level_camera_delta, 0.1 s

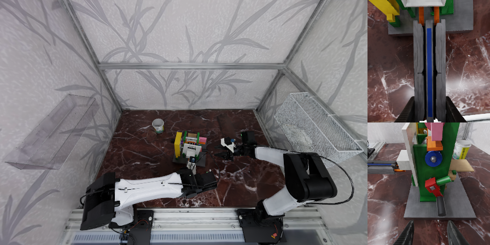R 191 690 359, -93 34 15, 16 0 99, 44. L 22 687 197, -1 91 41, 98 9 -18, 36. Camera 800, 0 77 64, 100 0 0

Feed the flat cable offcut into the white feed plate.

R500500500500500500501 L488496477496499502489
